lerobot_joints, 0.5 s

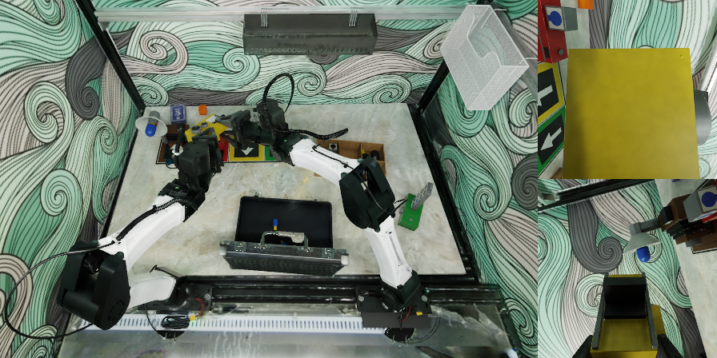R joints 40 130 107 11 -28 98, 447 187 228, 35 92 -19, -29 -8 -95, 40. L joints -21 71 42 12 -19 -100, 394 206 235, 96 -4 -27, 27 7 96, 53. Camera -136 26 888, 52 2 -85, 1 -100 -2
{"right_j1.pos": 40.4, "right_j2.pos": 130.1, "right_j3.pos": 107.0, "right_j4.pos": 11.3, "right_j5.pos": -27.7, "right_j6.pos": 97.7, "right_grip.pos": 44, "left_j1.pos": -21.4, "left_j2.pos": 70.6, "left_j3.pos": 42.1, "left_j4.pos": 12.4, "left_j5.pos": -19.0, "left_j6.pos": -100.3, "left_grip.pos": 59}

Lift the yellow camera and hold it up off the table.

{"right_j1.pos": 40.5, "right_j2.pos": 130.1, "right_j3.pos": 106.5, "right_j4.pos": 11.9, "right_j5.pos": -27.6, "right_j6.pos": 98.0, "right_grip.pos": 20, "left_j1.pos": -21.5, "left_j2.pos": 70.5, "left_j3.pos": 41.9, "left_j4.pos": 12.7, "left_j5.pos": -19.1, "left_j6.pos": -100.4, "left_grip.pos": 40}
